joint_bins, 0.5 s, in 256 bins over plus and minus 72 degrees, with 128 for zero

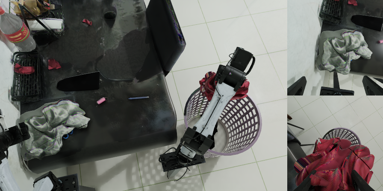R joints -44 87 104 -77 -1 -9, 251 -545 317, 39 -34 -86, -58 -81 5, 60. L joints 16 60 86 -84 5 7, 208 355 315, 53 6 -85, 13 -99 1, 95. Camera -150 -118 1269, 38 -6 -92, -21 -98 -3

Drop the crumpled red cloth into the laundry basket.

112 138 98 163 130 134 52 131 121 125 127 128 126 255
